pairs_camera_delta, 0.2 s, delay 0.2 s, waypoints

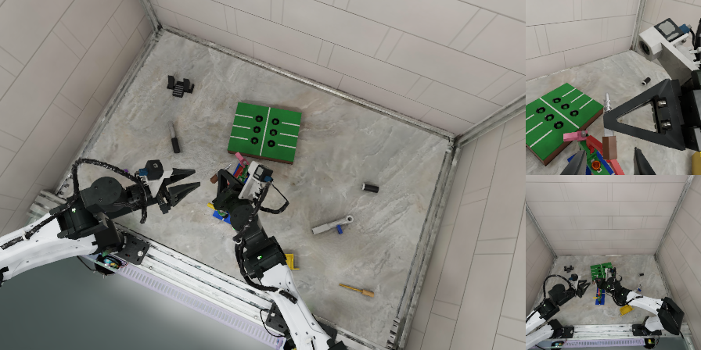R -99 -1 788, -43 -78 46, -59 -15 -80, 9. L -166 9 745, 89 -33 31, 42 84 -33, 33. Camera 1012, 0 -26 -97

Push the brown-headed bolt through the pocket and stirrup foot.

R: position x=+2 y=-14 z=-42 rotation rx=+6.5 ry=-3.6 rz=+2.4 grip=-9 | L: rotation rx=+0.1 ry=-0.2 rz=+0.2 grip=+1
